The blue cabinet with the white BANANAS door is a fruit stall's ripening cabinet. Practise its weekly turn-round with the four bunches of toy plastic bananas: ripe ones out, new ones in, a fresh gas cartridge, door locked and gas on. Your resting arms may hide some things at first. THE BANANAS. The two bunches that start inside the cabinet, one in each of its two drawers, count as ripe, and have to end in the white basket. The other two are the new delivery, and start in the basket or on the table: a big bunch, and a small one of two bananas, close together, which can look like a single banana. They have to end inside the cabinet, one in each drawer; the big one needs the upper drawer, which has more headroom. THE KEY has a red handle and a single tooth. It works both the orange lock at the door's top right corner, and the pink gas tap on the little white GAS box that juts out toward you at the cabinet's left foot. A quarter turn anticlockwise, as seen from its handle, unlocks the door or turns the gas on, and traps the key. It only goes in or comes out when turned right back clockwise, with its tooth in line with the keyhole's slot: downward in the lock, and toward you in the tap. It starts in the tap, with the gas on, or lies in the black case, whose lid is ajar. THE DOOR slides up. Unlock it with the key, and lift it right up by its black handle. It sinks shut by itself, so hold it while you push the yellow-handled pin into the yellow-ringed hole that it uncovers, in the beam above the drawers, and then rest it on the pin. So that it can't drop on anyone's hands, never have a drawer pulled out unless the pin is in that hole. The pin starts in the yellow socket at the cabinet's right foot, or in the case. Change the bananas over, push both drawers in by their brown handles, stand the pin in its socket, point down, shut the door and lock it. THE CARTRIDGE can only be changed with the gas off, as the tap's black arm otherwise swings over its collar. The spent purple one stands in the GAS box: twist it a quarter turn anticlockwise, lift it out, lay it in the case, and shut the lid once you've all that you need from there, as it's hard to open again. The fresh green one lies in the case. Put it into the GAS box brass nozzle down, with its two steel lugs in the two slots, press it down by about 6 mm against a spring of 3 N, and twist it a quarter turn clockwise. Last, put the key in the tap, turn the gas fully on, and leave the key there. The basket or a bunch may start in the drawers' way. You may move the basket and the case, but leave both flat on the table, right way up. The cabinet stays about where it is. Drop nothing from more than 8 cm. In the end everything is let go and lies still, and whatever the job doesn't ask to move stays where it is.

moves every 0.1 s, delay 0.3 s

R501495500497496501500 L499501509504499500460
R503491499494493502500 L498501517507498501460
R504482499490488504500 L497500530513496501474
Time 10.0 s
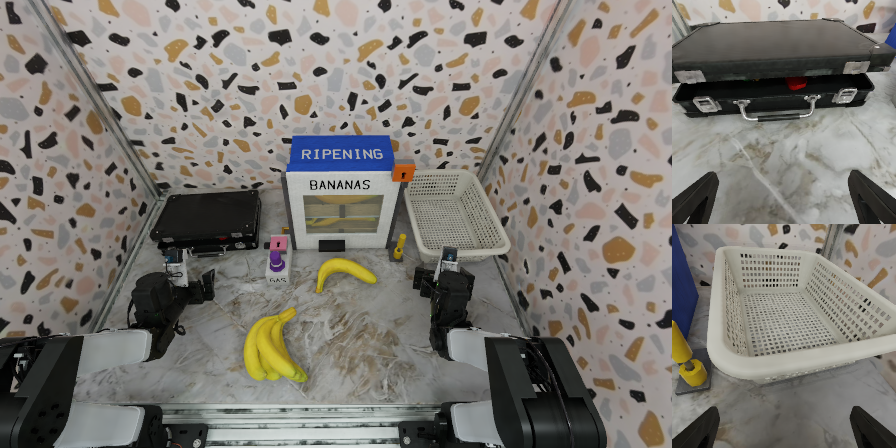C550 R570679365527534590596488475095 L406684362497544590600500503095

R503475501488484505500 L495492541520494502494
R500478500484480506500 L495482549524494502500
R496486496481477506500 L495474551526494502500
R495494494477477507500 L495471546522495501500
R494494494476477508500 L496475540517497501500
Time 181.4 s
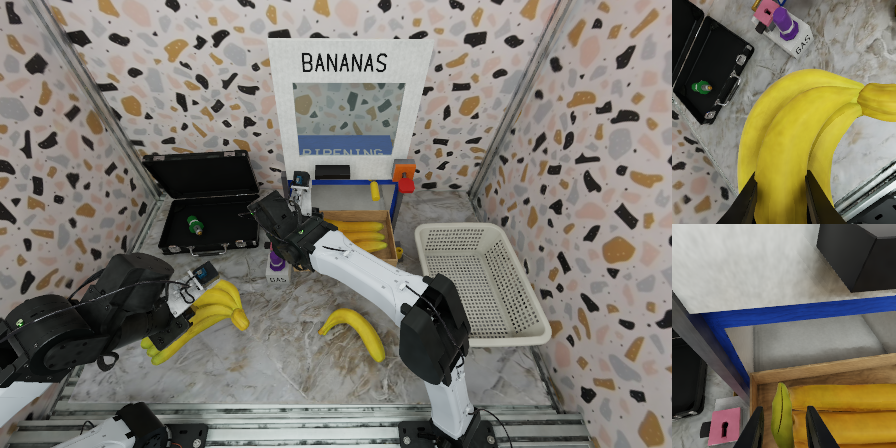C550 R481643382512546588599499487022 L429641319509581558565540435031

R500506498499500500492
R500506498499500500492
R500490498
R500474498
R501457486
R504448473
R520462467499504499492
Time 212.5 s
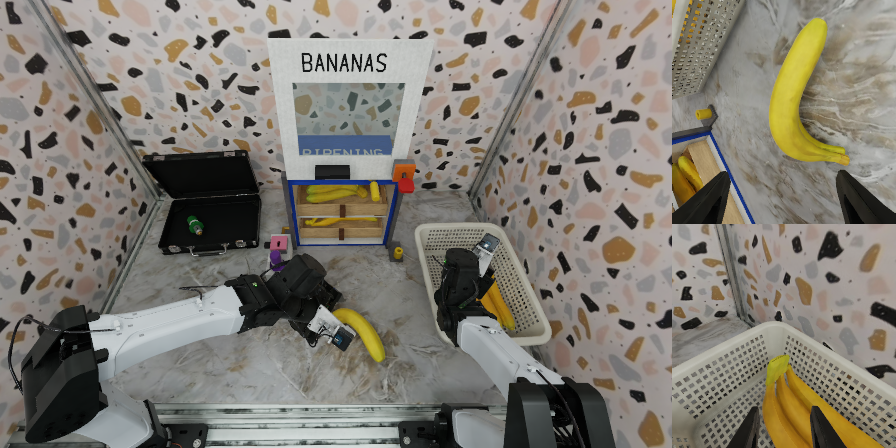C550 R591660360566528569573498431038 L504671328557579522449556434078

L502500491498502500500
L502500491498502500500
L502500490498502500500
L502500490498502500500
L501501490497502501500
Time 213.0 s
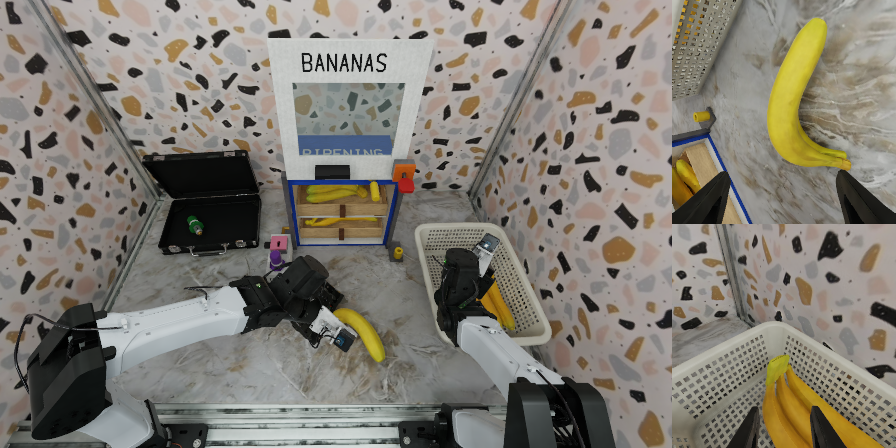C550 R591660360566528569573498431038 L505672328558579522449556435078

L501501490497502501500
L501501490497502501500
L501500490497502501500
L501499490498502500500
L501499490498502500500
L501499490498502500500
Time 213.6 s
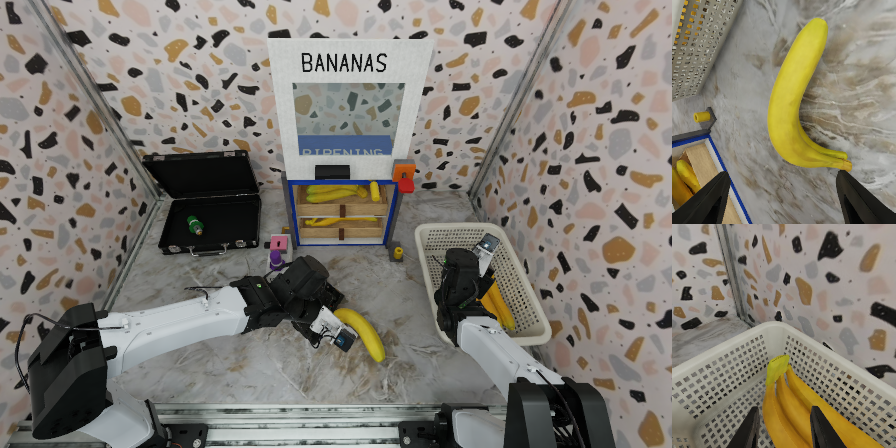C550 R591660360566528569573498431038 L505673328558579522449556435078

L509508492
L517517494
L524527497499501501500
L527530501
L526523505
L525514508502497497500
L525507511503497496500
L524507509502498496500
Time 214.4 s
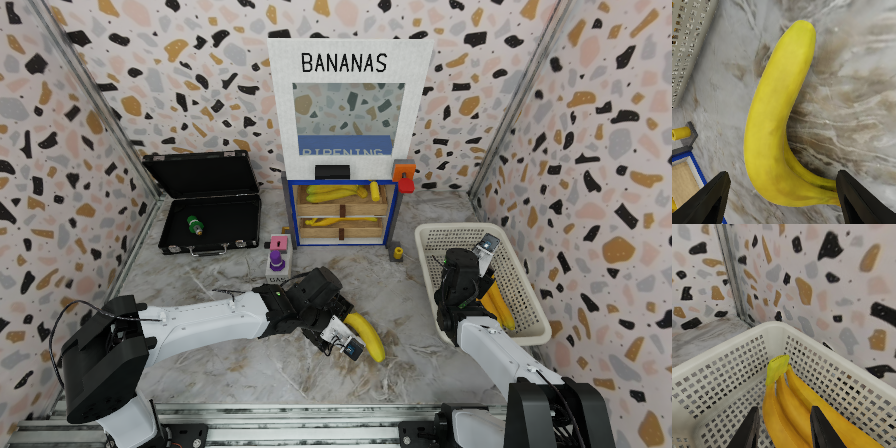C550 R591660360566528569573498431038 L510684326555581518444552435078

L518504506501498497500
L512497504501498498500
L509491503501498498460
L508489502501498498460
L506491501501498498460
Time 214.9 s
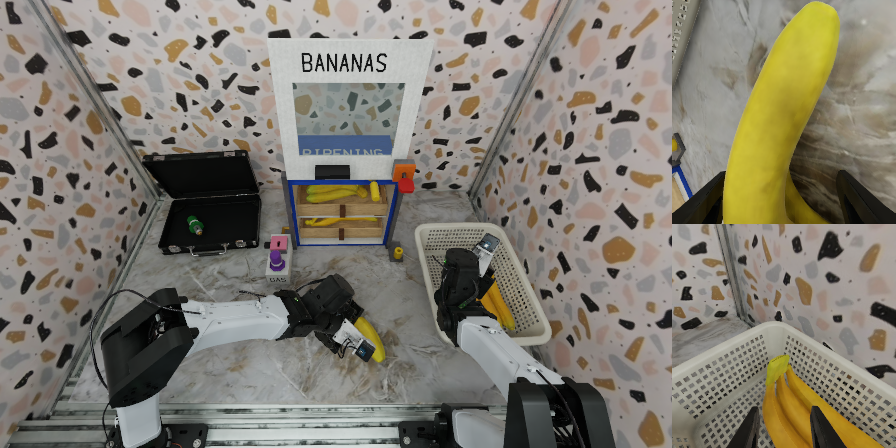C550 R591660360566528569573498431038 L516692329556580519445553435078

L504494500500498499461
L504494500500498499466
L504494500500498499468
L504494500500498500468
L503494500500499500468
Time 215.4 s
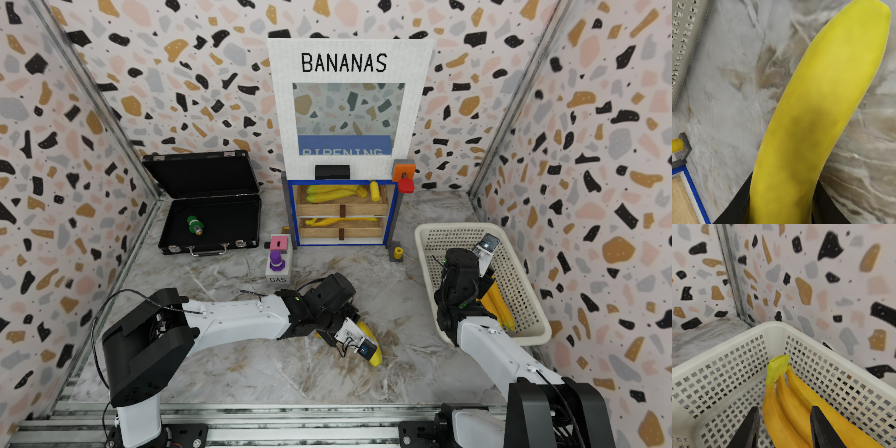C550 R591660360566528569573498431038 L518691329557579520447555436034

L504494499
L504494499
L504494500
L504494500
L504494499
L504494499
L504494500
L504494500
R486501504500496500512 L504479500
R471503508500492500512 L504464500
R459504511500489500507 L502451500
R456505512500489500500 L499443499501498499490
R461504511501491500500 L495440497
R462503511502491500500 L480450499500495499490
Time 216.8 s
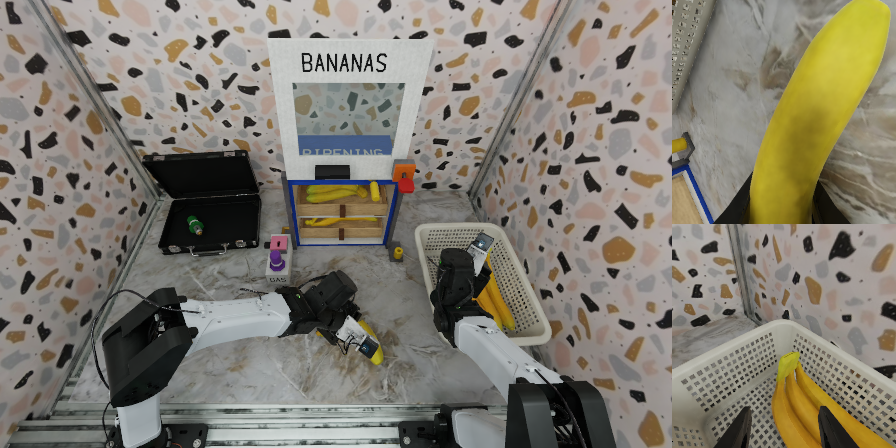C550 R585660362562529573577498436049 L518688330557580520446554435033

R461500512503491501500 L466463501499493500490
R461499513504491502500 L456475502498491501490
R461500513504491502500 L450483504498490501490
R461502513504491502500 L450485503498490501490
R461504513504491502500 L453484502498491500490
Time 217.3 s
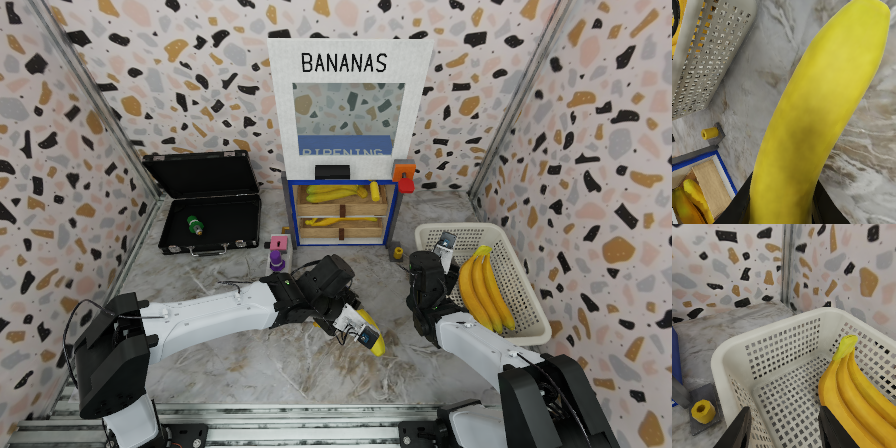C550 R566665366549531581586495450049 L515673330558578522449556435033

R460505513504491502500 L454482502498491500490
R460505514505491502500 L454483503498491500490
R461505513505491503500 L455485501498492500490
R461506514505491503500 L455486499498492500490
R460507514504490503500 L455487498498493500490
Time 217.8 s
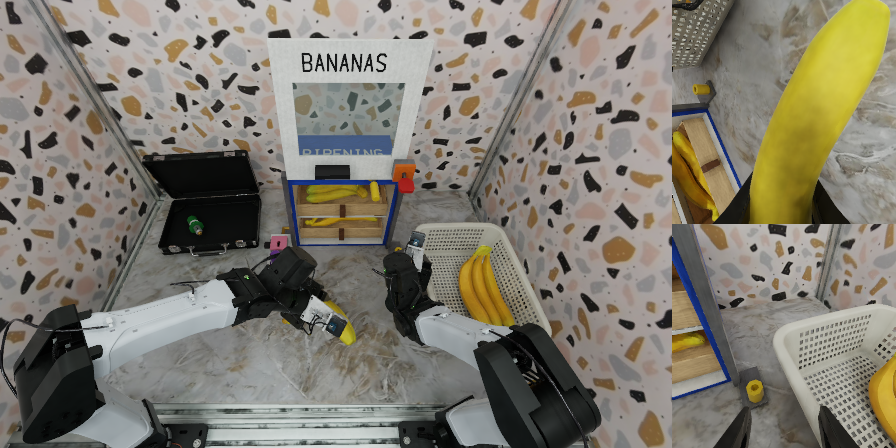C550 R549669370536531588593494463049 L496670334554580528456555429033

R459508514504490503500 L456487498498494499490
R458511513504489503500 L456487498498494499490
R457513513503488502500 L456488497497494500490
R458513512503488502500 L458489496497495500490
R458513513503488502500 L457489495497495500490
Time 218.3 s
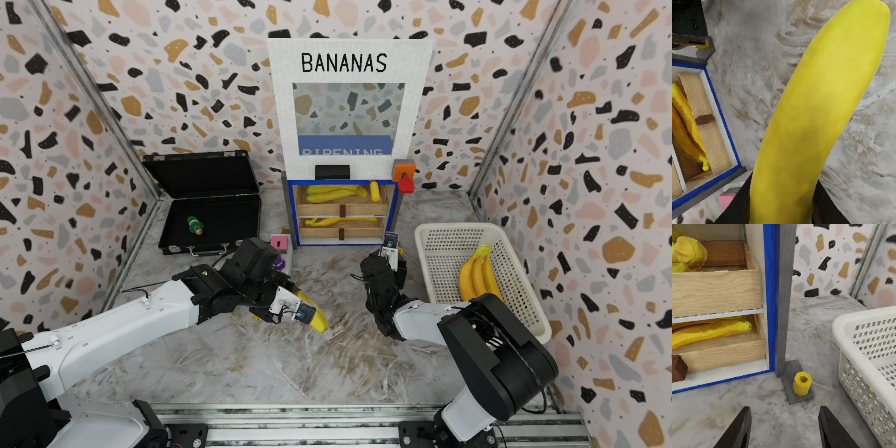C550 R534675374525531592597496475049 L478667338550580534466554423033

R457514513503488502500 L456491494497495500490
R458515512503488502500 L458491493497496500490
R461516512503488502500 L460491493497496500490
R465514512503489502500 L464492492496497500490
R469512513502490502500 L469493491496498500490
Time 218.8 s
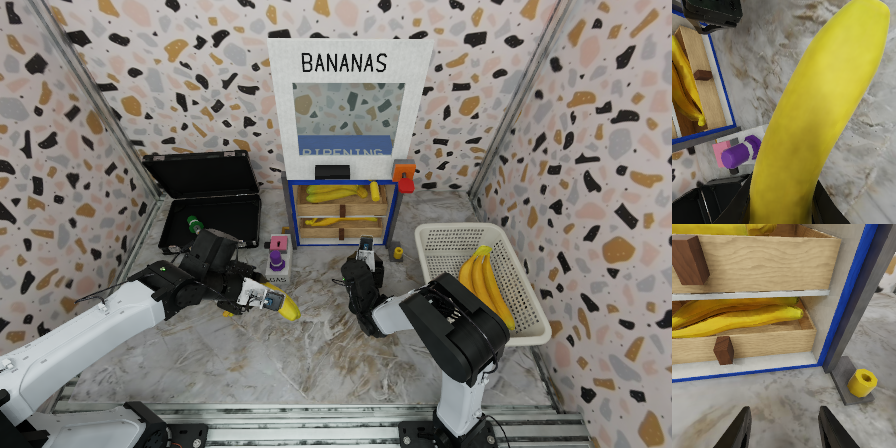C550 R518684379513530594599496488049 L459664342545580539475553419033

R473509511502492502500 L475493490497499499490
R479505507502493502500 L484492490
R485504508502495501500 L488491490499500498490
R490504509501496501500 L490492490
R492504510501497501500 L491492491498500499490
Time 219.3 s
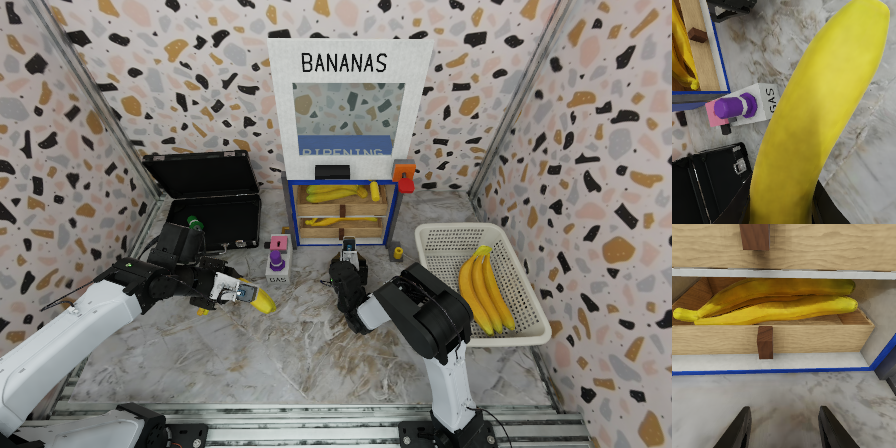C550 R507690383503530595600497498049 L445663343541581541481551416033

R494504509 L491493491
R496505509 L492492491498500499490
R498505510 L492490493
R499505510 L493489493499499498490
R499504508 L496488494
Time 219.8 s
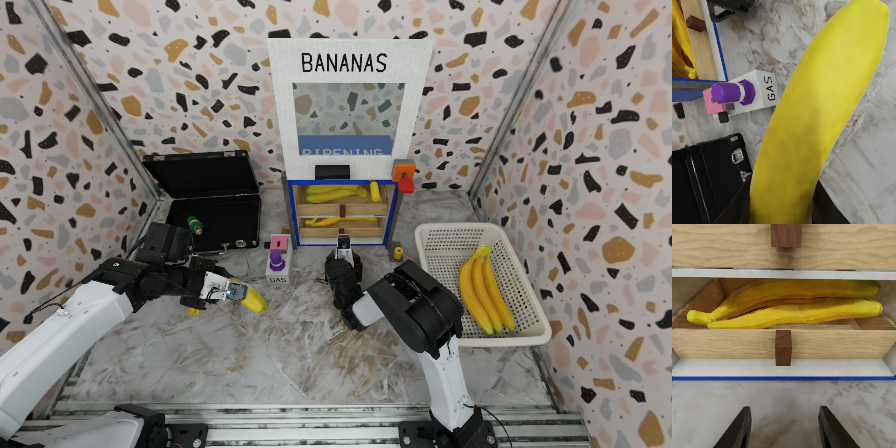C550 R503691386500529596600498501049 L440663343540582541482551416033

R498504504 L499488494
R498504502 L501487494
R499504501 L502487494
R499504501 L502487494
R499505501 L502487494
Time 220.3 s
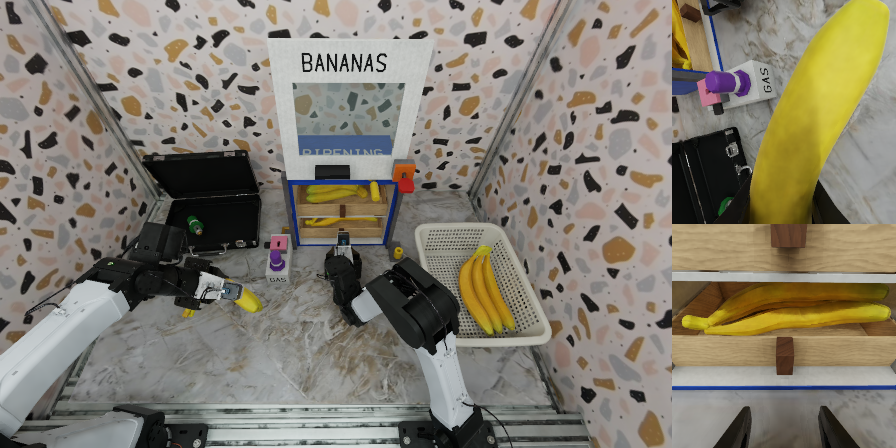C550 R503691389499528596600499501049 L437663343539583540483549414033

R499504501 L501487494
R499504501 L501487494
R499504501 L502487494
R499504501 L502487495
R499504501 L502487495
R499504501 L502487495
R499504501 L502487494
R500503501 L502487495
L502488495
L501491496
L501491496
L501491496
L501491497
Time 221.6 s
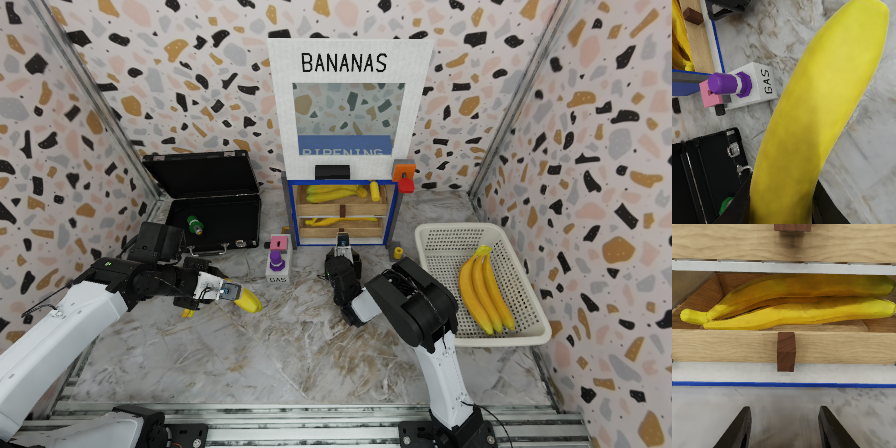C550 R503693389499529596600498502049 L437662342540582540483549415033

L501491497
L501491497
L501491497
L501491497
L501491497
L501492497
L501495498
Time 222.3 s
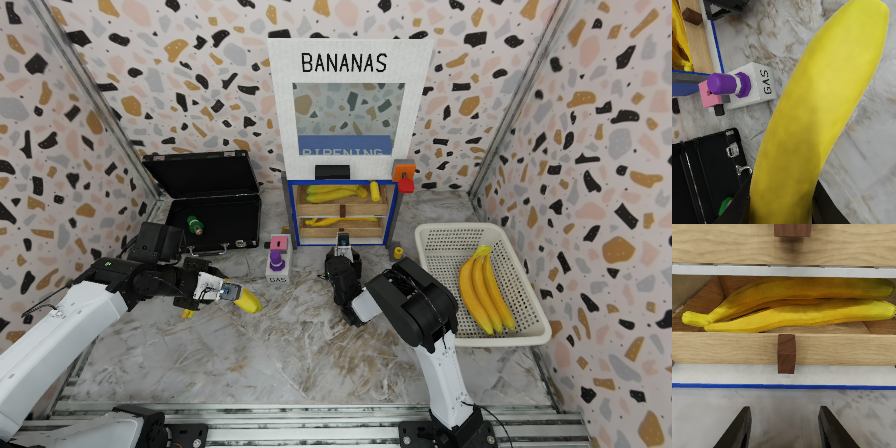C550 R502692389498528596600499502049 L437662342540583540483549414033

hold
hold
hold
hold
R500499512502500500491
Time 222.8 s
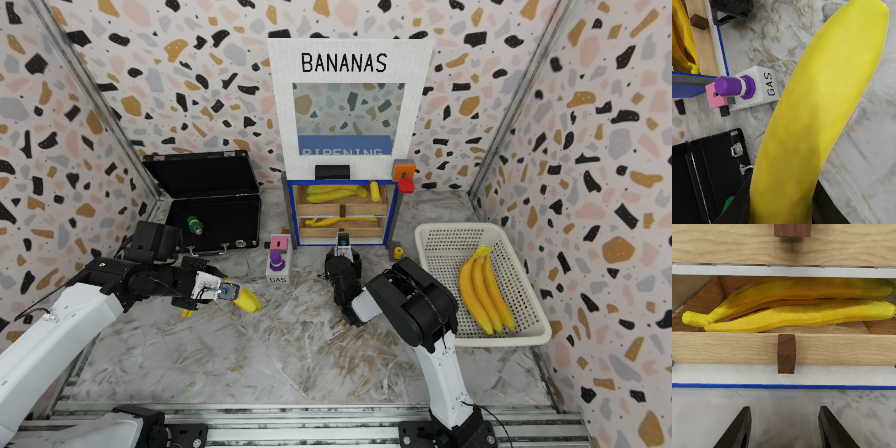C550 R502692389498528596600499502049 L438660341541582540484550415033

R501499524503500500491
R500497531504500500494
R500496530504499500500
R497495522504498500500
R496496516503498499500
R496498512
R497498512
